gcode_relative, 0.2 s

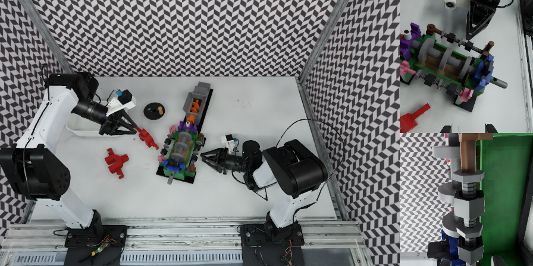R 260 -69 79, 28 94 -18, -6 -17 -98, 29. L 289 168 242, -9 -78 -61, -96 -9 26, 24. Camera -119 -39 880, 52 -1 -85, -1 -100 1

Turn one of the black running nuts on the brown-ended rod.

T1 G91 G1 X-0.2 Y0.2 Z1.0 A0.0 B0.0 C0.0 S29.0
T2 G91 G1 X0.5 Y0.6 Z0.0 A0.0 B0.0 C0.0 S25.1
